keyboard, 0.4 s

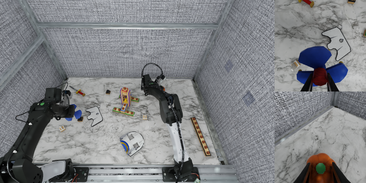R 193 799 712, 65 50 57, 66 0 -75, 37. L -383 692 416, 0 89 46, 100 0 0, 24. Camera 869, 0 77 64, 100 -1 0

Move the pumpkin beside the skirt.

R> x37 L> x24
